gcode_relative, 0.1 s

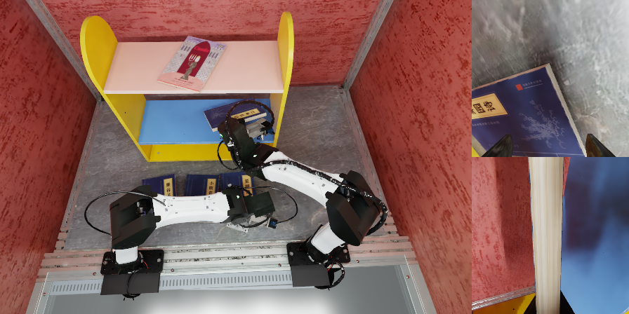R 384 -42 243, 92 14 -37, -36 -11 -93, 12. L 135 -67 52, 28 -9 -96, -90 33 -29, 62. Camera -125 -50 919, 49 0 -87, -4 -100 -2

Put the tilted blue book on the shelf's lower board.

T1 G91 G1 X7.4 Y4.2 Z-13.3 A-0.7 B2.0 C-0.8 S0.0
T2 G91 G1 X0.4 Y0.1 Z-0.1 A-0.1 B0.1 C0.0 S62.3
